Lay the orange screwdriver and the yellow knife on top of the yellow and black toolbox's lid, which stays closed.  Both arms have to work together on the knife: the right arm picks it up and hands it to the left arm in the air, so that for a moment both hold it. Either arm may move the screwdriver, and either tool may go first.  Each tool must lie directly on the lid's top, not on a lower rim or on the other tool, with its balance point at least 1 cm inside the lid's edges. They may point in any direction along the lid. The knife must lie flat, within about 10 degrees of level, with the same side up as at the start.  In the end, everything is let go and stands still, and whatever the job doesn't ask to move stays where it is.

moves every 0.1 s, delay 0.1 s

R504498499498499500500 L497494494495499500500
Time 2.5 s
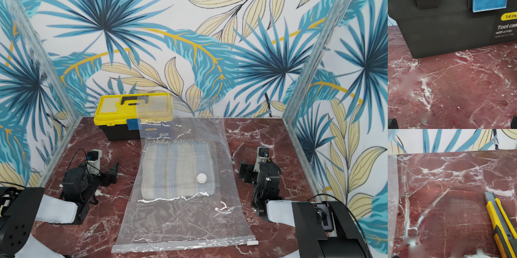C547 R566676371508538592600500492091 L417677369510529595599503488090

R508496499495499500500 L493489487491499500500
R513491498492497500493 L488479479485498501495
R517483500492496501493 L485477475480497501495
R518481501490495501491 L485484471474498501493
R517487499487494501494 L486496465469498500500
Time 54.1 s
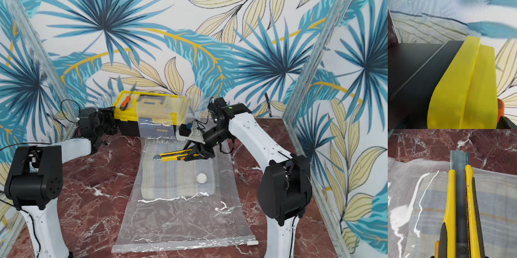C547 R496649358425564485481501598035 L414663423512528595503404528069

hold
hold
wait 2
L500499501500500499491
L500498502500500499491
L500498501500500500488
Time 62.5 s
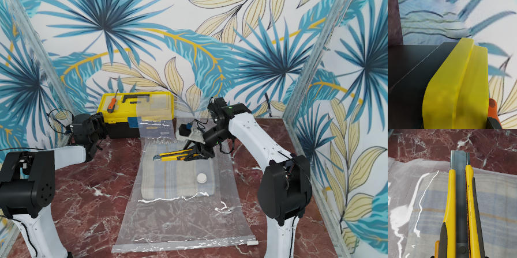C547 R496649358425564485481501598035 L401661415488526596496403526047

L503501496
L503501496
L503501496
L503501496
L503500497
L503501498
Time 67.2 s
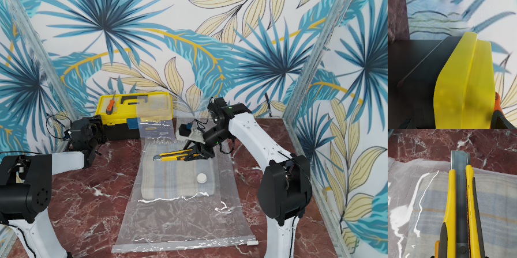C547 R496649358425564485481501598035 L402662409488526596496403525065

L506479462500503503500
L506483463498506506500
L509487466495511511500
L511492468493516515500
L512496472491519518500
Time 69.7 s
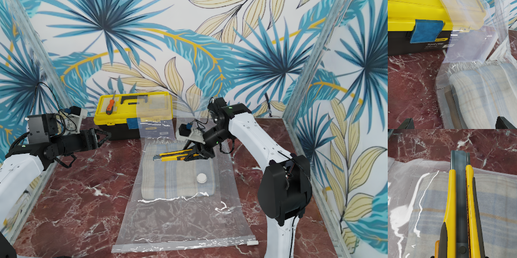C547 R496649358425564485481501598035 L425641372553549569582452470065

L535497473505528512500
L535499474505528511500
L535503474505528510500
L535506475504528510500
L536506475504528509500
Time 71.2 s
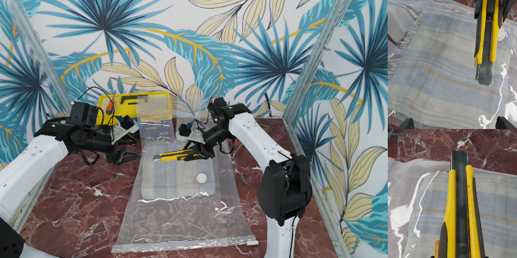C547 R496649358425564485481501598035 L459640357575560527536496407065

L512501484498510501500
L513501485498510500500
L512502485498510500500
L511503485498509500500
L511502485498509500500
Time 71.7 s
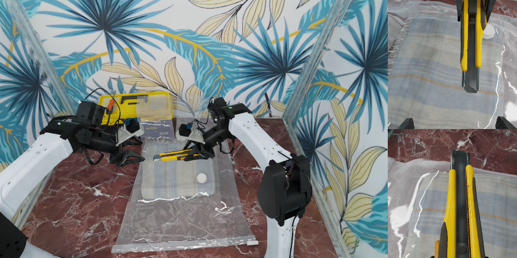C547 R496649358425564485481501598035 L462640355576561521526501403065

L509501486497507500500
L506501489496505500500
L503501490495504499500
L503502490495503499500
L503502489494503499500
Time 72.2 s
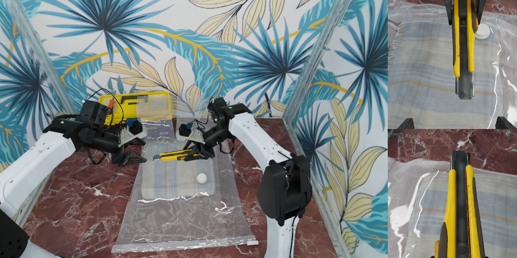C547 R496649358425564485481501598035 L464640354576562519521504402065

L503502489494502499500
L503501491495502499500
L502500493497502498500
L501500496
hold
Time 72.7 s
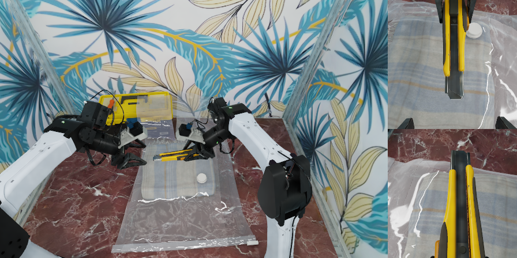C547 R496649358425564485481501598035 L465640352577562515519499402065

hold
hold
hold
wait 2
L511506502
L522510503
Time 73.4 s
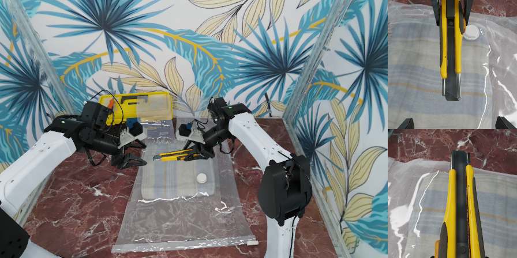C547 R496649358425564485481501598035 L465640351578561514518499402065

L529514505500499501494
L528515508499497502494
L521514512500495502500
L516512512501495502500
L509509510501495502500
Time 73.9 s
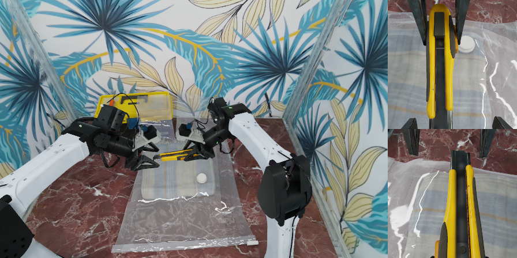C547 R496649358425564485481501598035 L476643351579560511515498401060

L507509510501496502492
L506509509501496502492
L507510508501496502500
L508510507500496502500
L508510507500497502500
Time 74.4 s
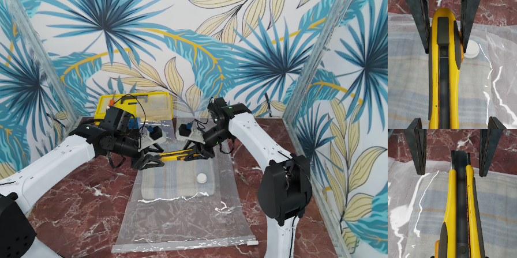C547 R496649358425564485481501598035 L479645352579560512516498401053

L507510508500497502500
L505509507501497502500
L503506506501496502495
L501504506501496502495
L500504505501497502500
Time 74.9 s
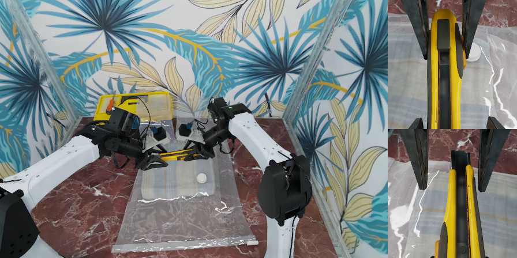C547 R496649358425564485481501598035 L482647353579560511516498401050

L499504505501497502500
L499504505501497502500
L500504504501497502500
L500503502
hold
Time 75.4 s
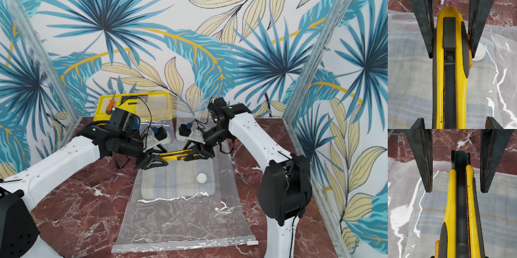C547 R496649358425564485481501598035 L482648354578561514518499402048

L499500501500500500460
L499499500500500500460
L500499499500501500472
L500499498500501500476
L500499498500501500476
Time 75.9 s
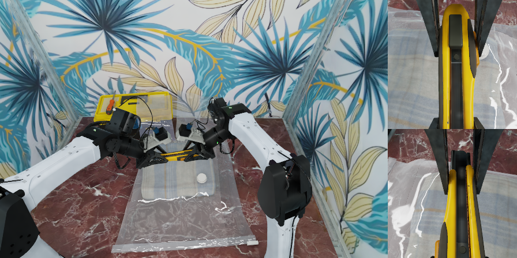C547 R496649357425564484481502598035 L481648355577562515520499402025

L500499498500501500476
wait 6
R500500501500500500531
R500500501500500500531
R500500501500500500527
L501497502
L502496503
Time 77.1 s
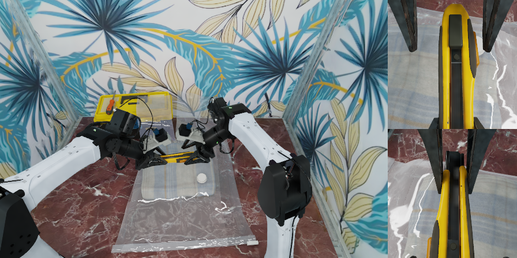C547 R496649358424564485481501598065 L481649353576563513519498402025

L502495503
R514497502499502499500 L491493501501499498490
R529493505499504500500 L479490499501498498490
R530493505499504500500 L478490498
R535491504500505500500 L473488497501496499490
R535487501501505501500 L473489495501495499490
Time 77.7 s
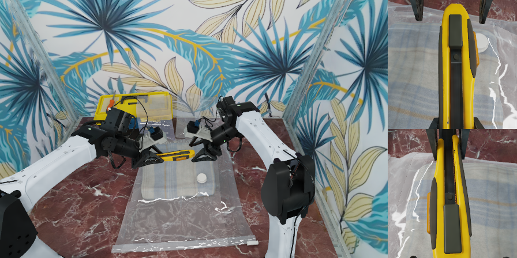C547 R504649361424564488487503599065 L477647354577563515520499402025

R540484500502505501500 L471491495500494499490
R532483498502504501500 L476494496499495499490
R533484497502505502500 L477494501499492500490
R534485497502506502500 L476495505499489500490
R535486497502507502500 L473494508499486500490
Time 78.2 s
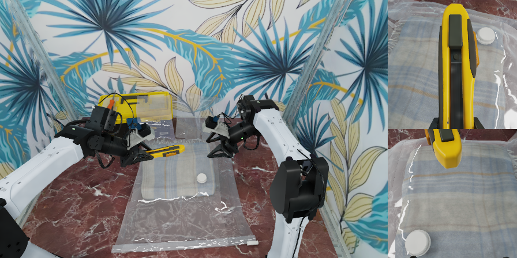C547 R518648365424565496497503600065 L469644355576562521527500404025

R525488495501505502500 L468492514499480500490
R511492492 L466491521499476500490
R500494490 L464491526500473500490
R496495489 L464491529500471500490
R496495489 L464492530501470501490
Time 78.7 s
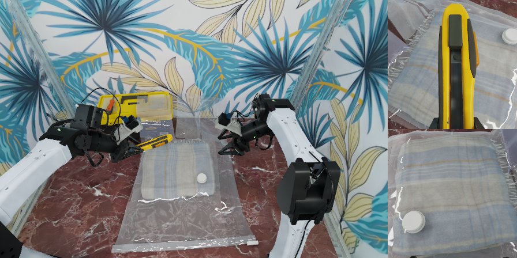C547 R527646366424565502504501600065 L459641361570561536547498412025

R496495490 L464490531501470501490
R497494491 L462490531501469501490
R497495494 L461488532502468500490
R498497496 L461485534503468500490
L461483534504468500490
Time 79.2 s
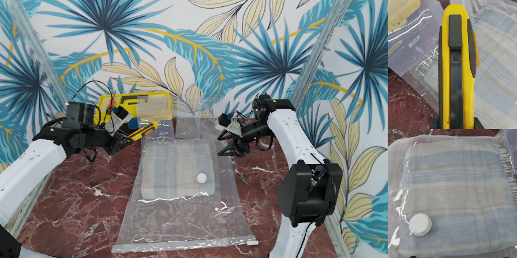C547 R526644364423564501503501600065 L448641370555564554572496431024

L469483528505475500490
L471483527505477501490
L472486526504479501490
L472486526504479501490
L475490523503482501490
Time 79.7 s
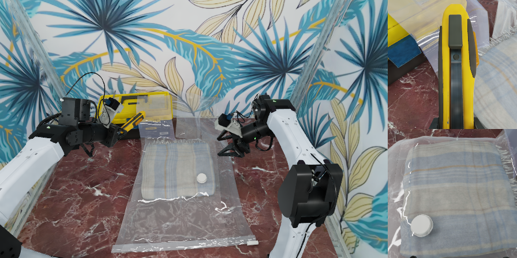C547 R526644364423564501502501600065 L440637377540563566586497450024

L477492520503483501490
L478492519503485501490
L479491518504485501490
L479490518504486500490
L480490517504486500490
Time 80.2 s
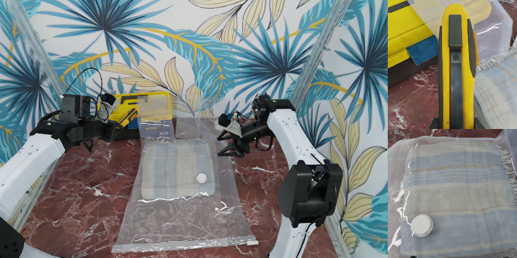C547 R526644364423564501502501600065 L436637381532564570592497461024

L480490518504487501490
L482490516504488501490
L484491514504490501490
L485492512504491501490
L486493511504493501490
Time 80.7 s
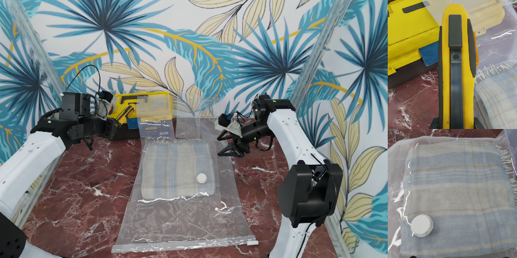C547 R526644364423564501502501600065 L434636383527564572594497467024

L487493510504493501490
L488492510504493501490
L488492510504493501490
L490493509504495501490
L493495507503496500490
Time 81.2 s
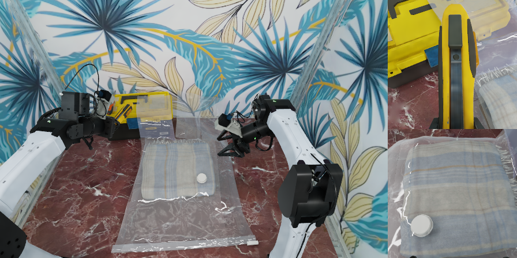C547 R526644364423564501502501600065 L432635384524563574596498471024

L496497504
L499499501
hold
hold
hold
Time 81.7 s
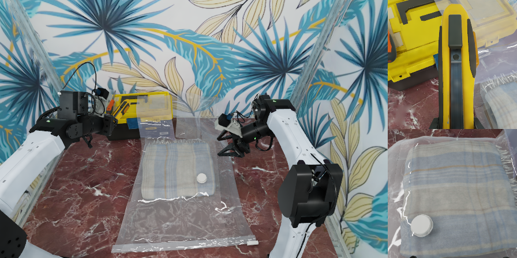C547 R526644364423564501502501600065 L431634386522561576596499473024

hold
L500502513499497500490
L499505528499493500490
L498508540499490500490
L497511542499488500490
L497509540499488500490
L498506540501488500490
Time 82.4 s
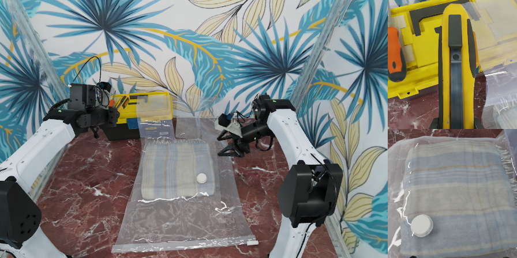C547 R526644364423564501502501600065 L428637398514562577599498483024

L500505540501488500490
L500508535500489500490
L500513535499489500490
L500518532498489501490
L501517522497492501490
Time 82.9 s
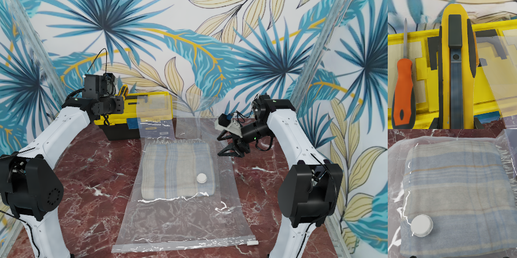C547 R526644364423564501502501600065 L427638416503559580600498498024

L502521516496493501490
L502522512496495501490
L502519510497496501490
L504521507497497501490
L504520504497499501490
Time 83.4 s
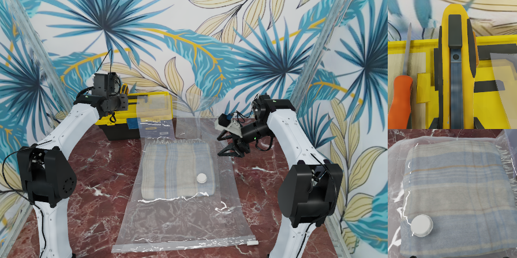C547 R526644364423564501502501600065 L425644424496560580600498506024

L505517504
L506513503
L505513503
L505515502
L505519502
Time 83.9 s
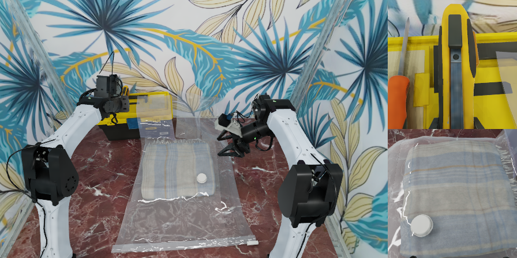C547 R526644364423564501502501600065 L425647426496561579600498507024

L505522502
L505524501497500501490
L504523499496500501490
L504520498496500501490
L504517498497500501490
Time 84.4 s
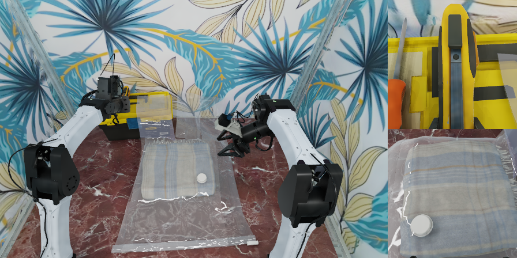C547 R526644364423564501502501600065 L426649427496560580600498507024

L504516498497500501490
L504516497497500501490
L504516497497500502490
L504514497497500502490
L504508499
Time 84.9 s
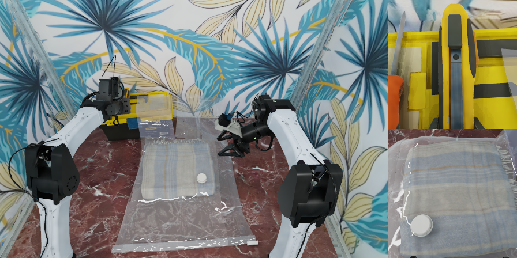C547 R526644364423564501502501600065 L426652427495561579600498507024

L503503500
hold
hold
hold
L500502500
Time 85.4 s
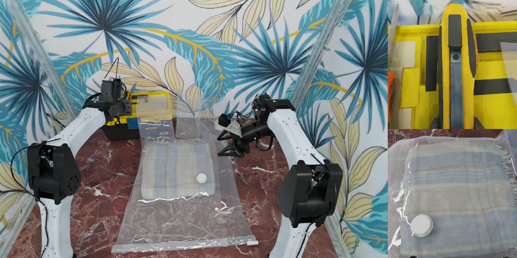C547 R526644364423564501502501600065 L427653426495562579600499507024

L500506500
L500506500
L500505499
L500505498
L500505497
L500505497498501500516
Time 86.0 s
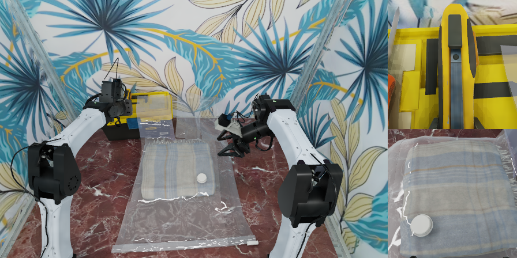C547 R526644364423564501502501600065 L427653427494560580600499508024

L500506497498501500516
L500505497498501500514
L500505496
L500505496497501500500
L500505496497501500500
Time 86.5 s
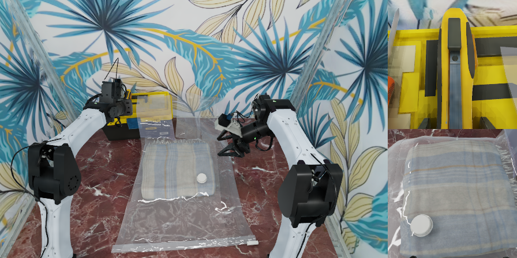C547 R526644364423564501502501600065 L427653427494559580600499508039

L500494491497500500500
L500483487497500500500
L500471479497500500500
L501458474
L503445467
L505432464504500499500
L505425463507500498500
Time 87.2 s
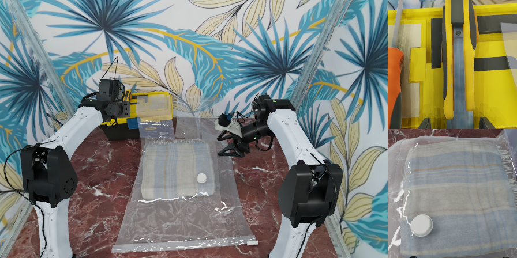C547 R526644364423564501502501600065 L426650419494567574600501507039

L504428462507499498500
L501450474505499499500
L499471485503498499500
L498484495503498499500
L499485498503498499500
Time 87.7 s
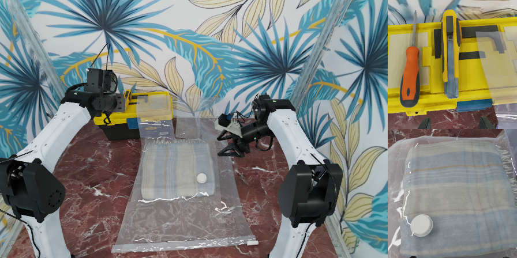C547 R526644364423564501502501600065 L428633409496564576600500505039

L499483500505498499500
L499483501505498499500
L499482501505498499500
L500483501505499499500
L500483501505499499500
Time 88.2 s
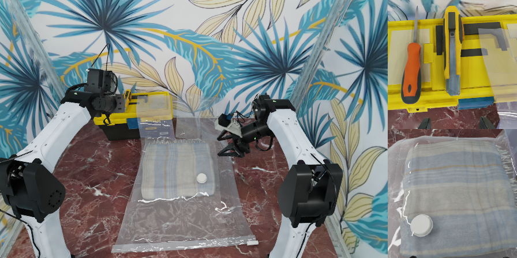C547 R526644364423564501502501600065 L428634409495565576600500506039

L501484501505500500500
L500487501504500500500
L500492502
L500497502
hold
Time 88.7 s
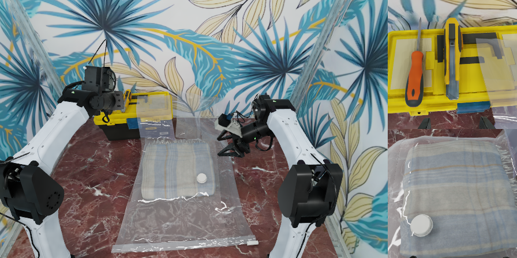C547 R526644364423564501502501600065 L428629409495562579600499507039

L500503501
L500504501
L500503501
L500504501
L500504500
